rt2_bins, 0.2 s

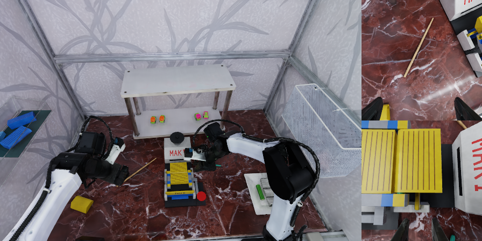R 317 -72 74, 1 55 -83, 100 0 1, 25. L 253 247 186, 41 -19 -89, -42 -91 0, 87. Camera -116 22 828, 70 -4 -72, -6 -100 0

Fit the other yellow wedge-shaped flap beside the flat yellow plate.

0 128 128 128 128 128 128 180 128 128 128 128 128 128 4
